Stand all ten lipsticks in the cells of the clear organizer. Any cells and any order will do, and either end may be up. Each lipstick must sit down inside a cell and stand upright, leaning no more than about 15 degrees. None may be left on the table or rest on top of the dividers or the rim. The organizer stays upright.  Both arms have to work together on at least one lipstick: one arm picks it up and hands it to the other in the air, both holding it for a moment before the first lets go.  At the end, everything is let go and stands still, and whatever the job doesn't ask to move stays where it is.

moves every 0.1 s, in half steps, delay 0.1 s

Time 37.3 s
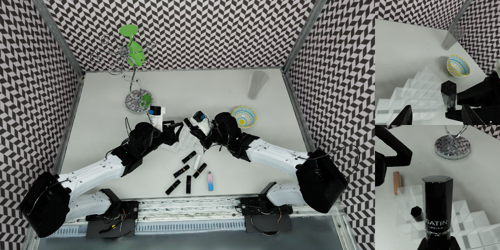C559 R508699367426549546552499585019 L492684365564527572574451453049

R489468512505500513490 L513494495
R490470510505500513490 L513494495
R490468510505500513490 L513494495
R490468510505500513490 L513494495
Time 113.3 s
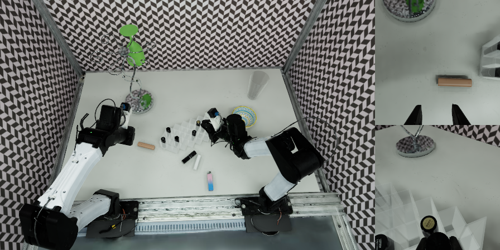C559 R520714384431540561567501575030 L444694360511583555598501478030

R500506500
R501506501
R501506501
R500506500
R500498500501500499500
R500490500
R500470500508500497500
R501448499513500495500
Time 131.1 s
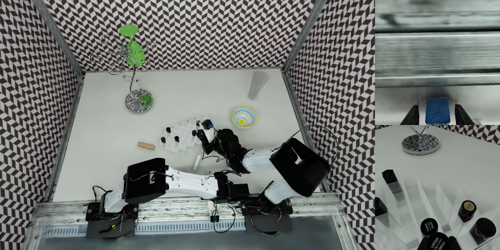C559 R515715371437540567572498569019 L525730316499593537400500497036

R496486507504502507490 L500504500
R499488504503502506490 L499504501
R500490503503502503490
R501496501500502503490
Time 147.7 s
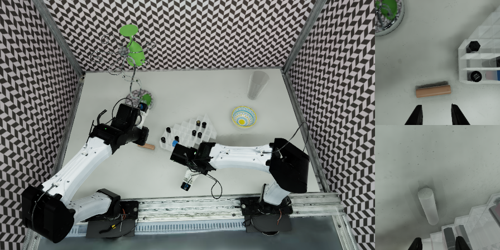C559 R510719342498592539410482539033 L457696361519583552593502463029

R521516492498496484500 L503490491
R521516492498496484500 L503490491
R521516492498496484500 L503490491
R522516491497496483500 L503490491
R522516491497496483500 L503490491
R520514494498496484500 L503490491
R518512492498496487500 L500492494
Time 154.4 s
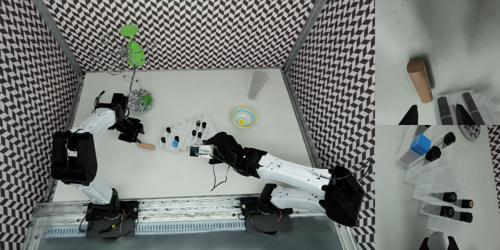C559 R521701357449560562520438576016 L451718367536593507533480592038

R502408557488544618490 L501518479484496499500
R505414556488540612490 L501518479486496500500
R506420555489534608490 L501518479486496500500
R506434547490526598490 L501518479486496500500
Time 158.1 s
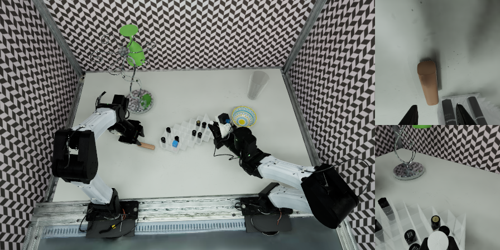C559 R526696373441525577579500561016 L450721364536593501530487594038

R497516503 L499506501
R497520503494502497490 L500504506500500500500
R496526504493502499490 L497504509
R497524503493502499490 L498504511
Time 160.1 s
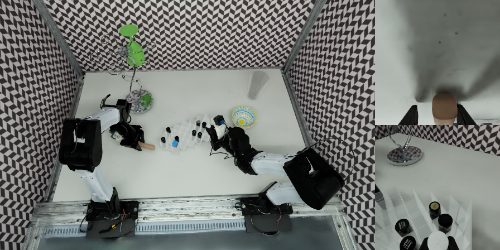C559 R525709375443535574579501561016 L449730363535593489529500596038

R499526501500498492490 L496500516503498500500
R499526501497498492490 L496500516
R497526500496500493490 L498500517
R497526500496500496490 L498500517503498500500
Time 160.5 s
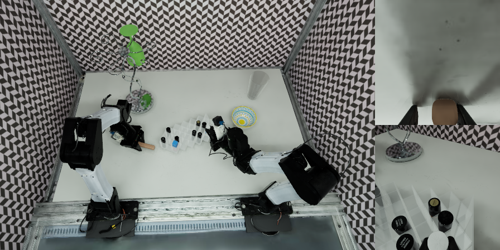C559 R525711375443537574579500561016 L449731363535593488529501596038

R497526500496500496490 L499498516
R501524501 L499496516
R501520499496500496490 L498496511
R501518499496500496490 L496496510
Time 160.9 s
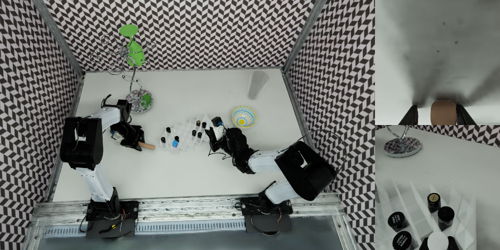C559 R525713375443538573579500561016 L449731363535593488529501596038

R500516497496500496490 L498496511
R500516497496500496490 L499496510
R500516497496500496490 L499496510
R503516497496500496490 L498496511
R501516499496500496490 L498496511
R501516499496500496490 L498496511
R500514497496500496490 L496496510
R500512497 L498496511
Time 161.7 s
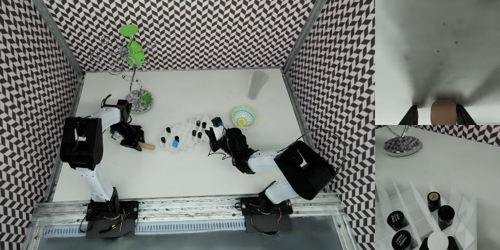C559 R525714375443539573579500561016 L449731363535593488529501596038

R500512497 L499496510
R501512499 L499496510
R501512499 L498496511
R501512499 L498496511
R501512499 L497496509
R501512499 L497496509
R503512500 L499496510
R501512499 L499496510
R501512499 L499496510
R501512499 L497496509
R503512500 L499496510
R503512500 L499496510
R501512499 L497496509
R501512499 L497496509
R501512499 L497496509
R501512499 L497496509
R501512499 L499496510
R501512499496500496514 L499496510503498500472
R501512499496500496510 L499496507503500500472
R500512497496500496508 L499498507503500500485
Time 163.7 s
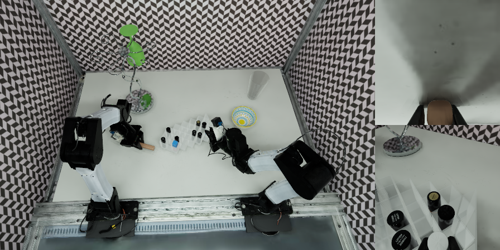C559 R525714375443539573579500561027 L449731363535593489528501596021

R500512497 L499498507501500499490
R501512499 L500498506501500499490
R501512499 L500498506501500499490
R501504499499500499500 L497486506507500501490
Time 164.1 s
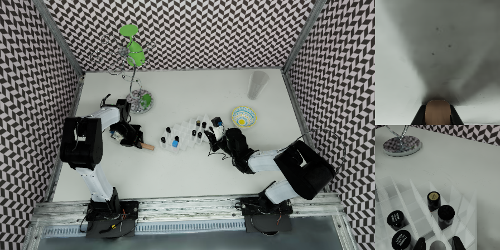C559 R525714375443539573579500561026 L449731364536593490528500596021

R503496497 L495476509513500501490
R504480496501500501500 L488450516530504503490
R505464494 L482426522546506507490
R508462491499500499500 L480396525568514512490
R511472491493502493500 L481380529581520519490
R513492495481502485500 L497376533591532525490
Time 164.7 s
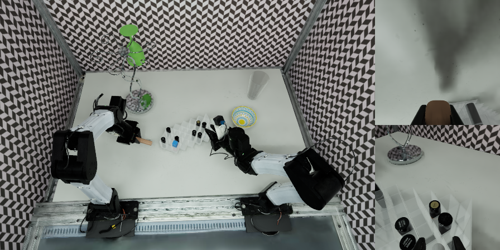C559 R526707374443535574579501561026 L447717366533593515531475592021

R516506498471504478500 L514376538596540529490
R524514495462506470500 L547388544596550535490
R531520488454506465500 L567396549593554538490
R543520477448506462500 L588400555593556541490
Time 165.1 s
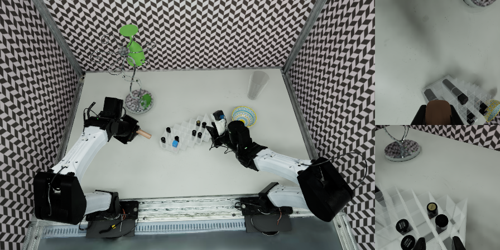C559 R527703375447548570580501560026 L453699368530583547554445563021

R553522470445508459500 L600396558596556541490
R558518458445508459500 L608392552602552541490
R559512451445506462500 L612386544606548542490
R559502449452506466500 L613388532610540543490
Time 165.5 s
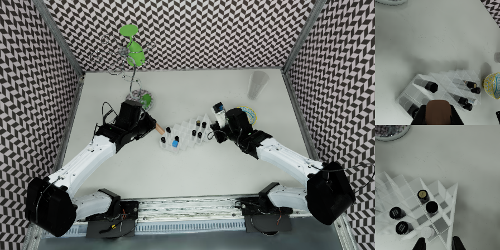C559 R532701373458568560583502556026 L472690371536566566579441517021

R558494447458506472500 L613388523613534543490
R548490449468504478500 L606412506607526540490
R541482456475502482500 L599432497598518539490
R530480465484502488500 L583468490580510537490
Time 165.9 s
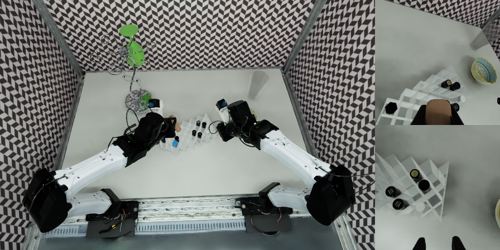C559 R538698369467580550585502553026 L492685368543543580589462472021

R522480474490500490500 L569488488568504533490
R516490480493500493500 L545506493549500527490
R514494485496500493500 L530518498536496520490
R511494488497500494500 L514506505527494512490
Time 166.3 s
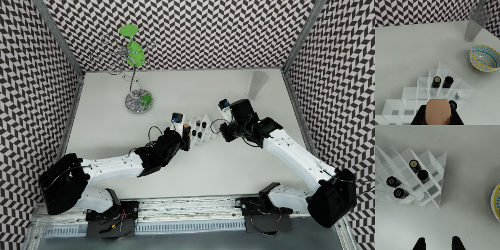C559 R540696367468582548585502553026 L503693364542535584591489460021

R510492493 L507496507520494505490
R507490493 L503480506518496498490
R507490493 L502470504517496494490
R507490493 L502472504514496494490
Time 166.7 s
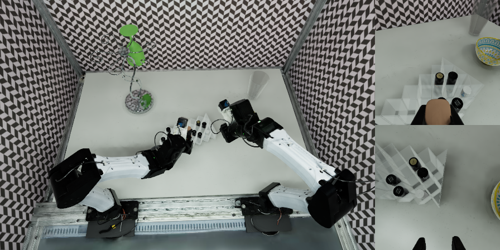C559 R540697366469582547585502553026 L503696365539534586592495460021

R507490493 L503476503511498494490
R507490493 L501478501511498494490
R505490494 L501478501511498494490
R505490494 L501478501511498494490
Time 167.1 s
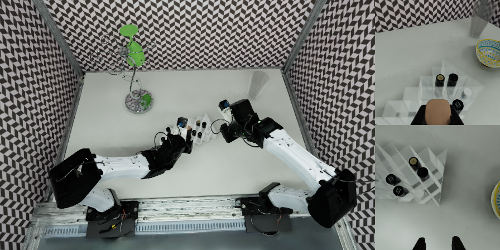C559 R540697366469582547585502553026 L503696365539533586592495461021

R505490494 L501478501510498495490
R507490493 L501480501510498495490
R505490494 L501480501508498494490
R507490496 L503482500508498494490
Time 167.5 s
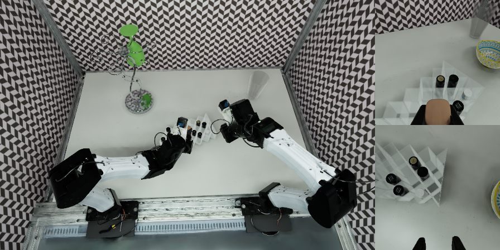C559 R540696366469582547585502553026 L503695365538532587592495461021

R506492497 L503482500508498494490
R506492497 L503482500508498494490
R506492497 L501484501507498496490
R506492497 L501484501507500496490
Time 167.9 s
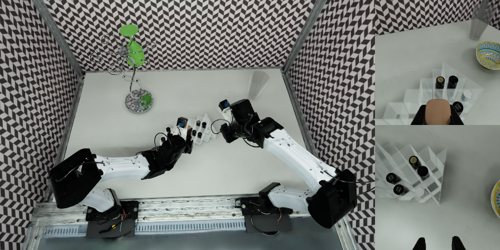C559 R540696366469583547585502553026 L503695365538532587592495461021

R504492498 L501486501507500496490
R506492497 L503486500505500494490
R504492498 L503486500505500494490
R504492498 L503484500505500494490
R504492498 L501484501505500494490
R504492498 L501484501505500494490
R506492497 L503484500505500494490
R504494498 L503486500505500494490
R503496497 L503486500505500494490
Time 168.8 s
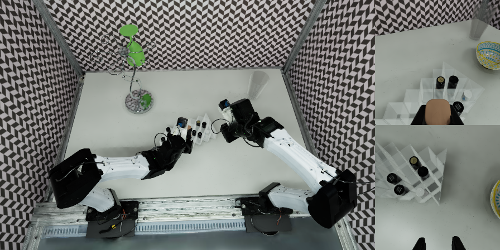C559 R540696366469583547585502553026 L503695365538532587592496461021

R504498498 L503484500505500494490
R504498498 L503484500505500494490
L503484500505500494490
L506488503504500490490
L510492504501500487490
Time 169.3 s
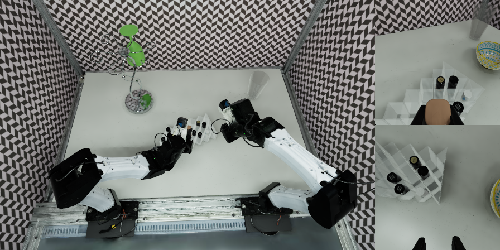C559 R540696366469583547585502553026 L503695365538531587592495461021

L513498507499498483490
L514504508498498482490
L514498505499498483490
L513494504501498484490
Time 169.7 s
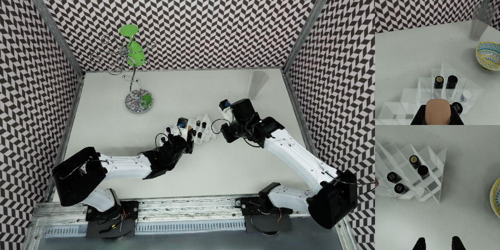C559 R541695365469583547585502553026 L504697366538532587592492462021

L513494504501498484490
L510498504501500487490
L509500503500500492490
L506502503500500494490
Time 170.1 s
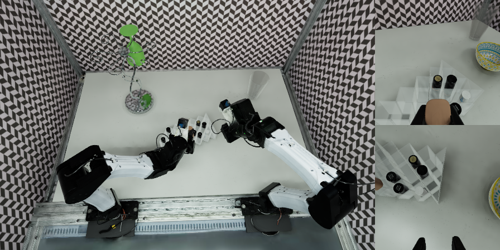C559 R541695365470583547585501553026 L505699366538532587592490463021

L504506501499500499490
L503510500497500500490
L503506500
L503508500499500501490
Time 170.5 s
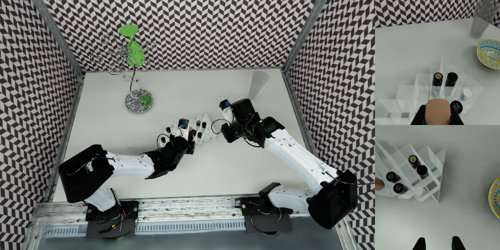C559 R541695365470583547585501553026 L505700366538533587592491463021

L503512500
L506510503
L507504504501500496490
L509502503
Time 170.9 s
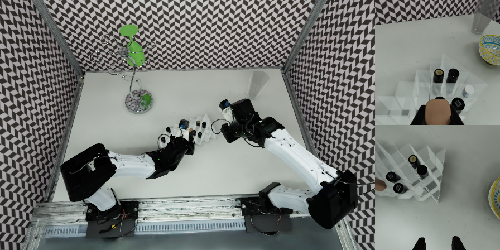C559 R541695365470583547585501553026 L505703366537535586593493463021

L510500504503500494490
L510502504501502493490
L513504504500502494490
L511500502501502493490
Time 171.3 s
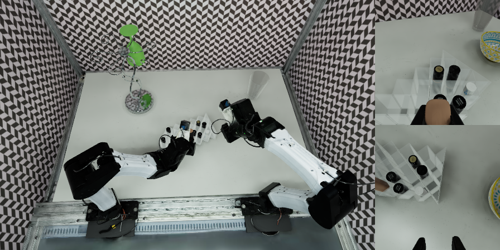C559 R541695365470583547585501553026 L506705366537536586593493463021

L513500501501504496490
L511498502503504497490
L513500504504504498490
L514504502504506498490
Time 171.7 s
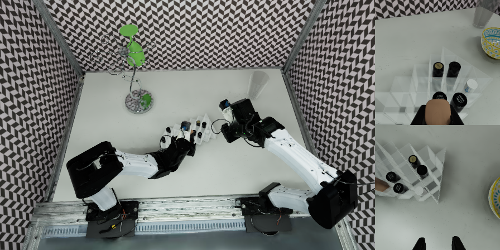C559 R541695365470583547585501553026 L506707366537537585593494463021

L514506502503506500490
L513504501503506500490
L513504501503506500490
L513504501503506500490
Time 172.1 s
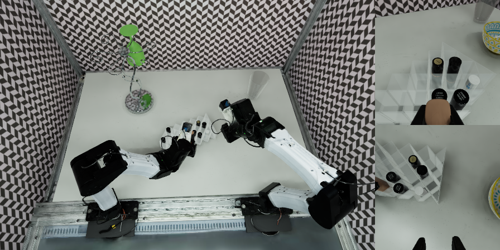C559 R541695365470583547585501553026 L506710366537538585592497462021

L513504501
L513506501503506500490
L511504500
L510504501
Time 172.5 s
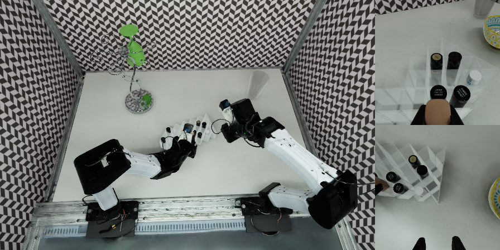C559 R541695365470583547585501553026 L507712366537539584592500460021

L507504498501502499490
L504506498499502501490
L500508497497500503490
L500506497
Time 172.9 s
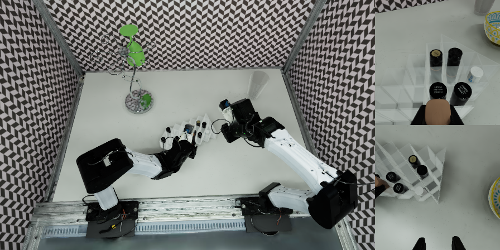C559 R541695365470583547585501553026 L507713366536540584592501460021

L501504499
L501504499
hold
hold
hold
L501504499
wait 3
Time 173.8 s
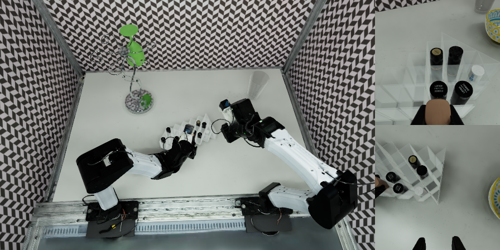C559 R541695365470583547585501553026 L507714366536541584592501460021

hold
hold
hold
hold
L501500499499500499514
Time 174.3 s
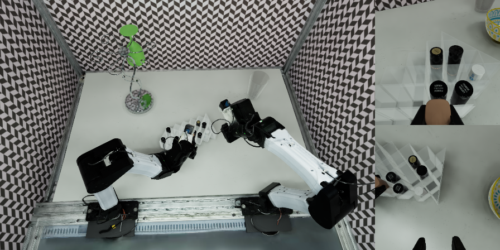C559 R541695365470583547585501553026 L507714366536541584592501460021

L501500499499500499511
L500498500501500499507
L499496501
L500496503
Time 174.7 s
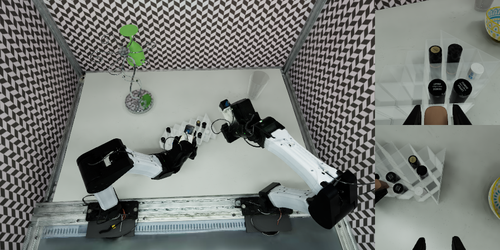C559 R541695365470583547585501553026 L507714366536542584592501460031

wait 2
L499488501503500497500
L499478501503500494500
L501454493507504490500
L502430486508508486500
L503398465511518483500
L501382449512526481500
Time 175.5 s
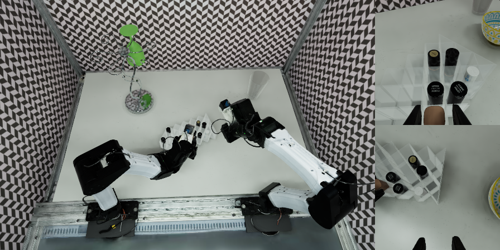C559 R541695365470583547585501553026 L507708364540538583591498458031

L494388442509534487500
L488404442507540496500
L484438455503538508500
L483464462501538517500
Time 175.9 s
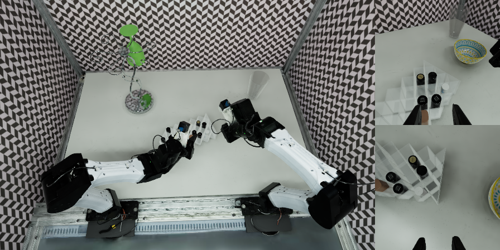C559 R541695365470583547585501553026 L507689356556530577582492444031

L488510472492536529500
L496534475488536533500
L505546472483538533500
L506548467481538532500
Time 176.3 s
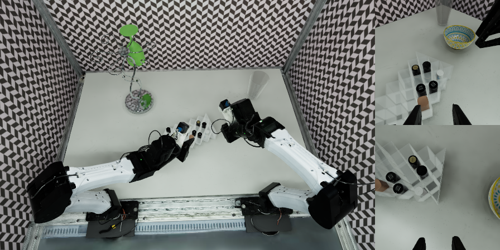C559 R541695365470583547585501553026 L505693352561544566574499432031

L502526466485536525500
L497506465489534517500
L496480472497526506500
L497460480503520497500
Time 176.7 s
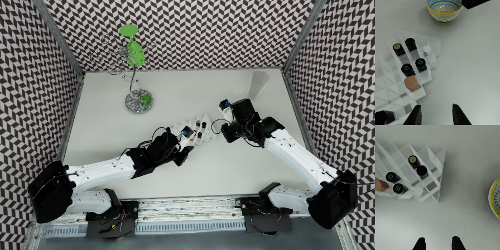C559 R541695365470583547585501553026 L504700347563558552563501423031

L500456492507512493500
L501460499507508493500
L503466503507506493500
L503466506507504493500
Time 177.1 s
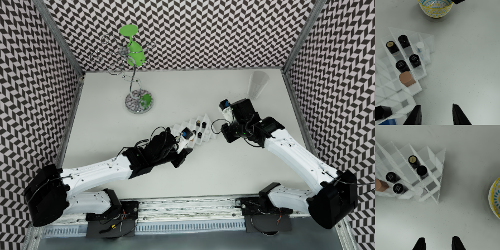C559 R541695365470583547585501553026 L503699345564559549560501420031

L504464507508504491500
L504464507510502490500
L504464507510502490500
L505464510510502490500
L505464510510502490500
L503464508510502490500
L503464508510502490500
L503464508510502490500
L506462508510502490500
L503464508510502490500
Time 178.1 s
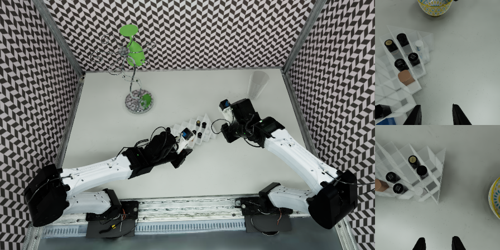C559 R541695365470583547585501553026 L503698345564559549560501420031

L504466507508502491500
L506470508507502493500
L507472507505502491500
L506472508505502491500
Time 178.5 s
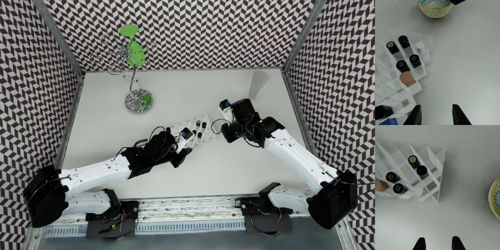C559 R541695365470583547585501553026 L503698345565558549560501420031

L504474507507502493500
L504474507507502493500
L506474505507502493500
L506474505507502493500
L506474505507502493500
L506474505507502493500
L506474505507502493500
L506474505507502493500
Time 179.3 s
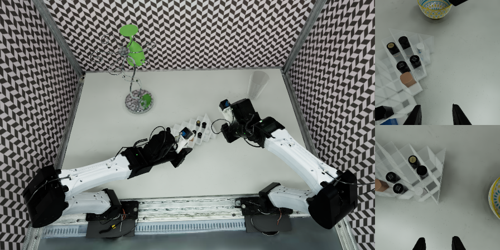C559 R541695365470583547585501553026 L503697345565558549559501420031

L506478505504502493500
L504484504503500494500
L503492503
L503494503
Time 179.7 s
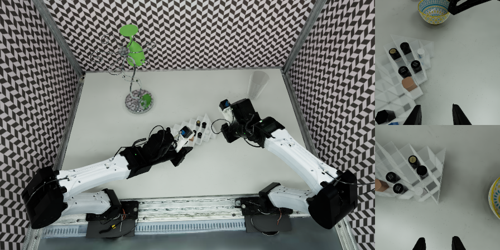C559 R541695365470583547585501553026 L503695346567556550559501419031

L501494501
L501494501
L501494501
L501494501
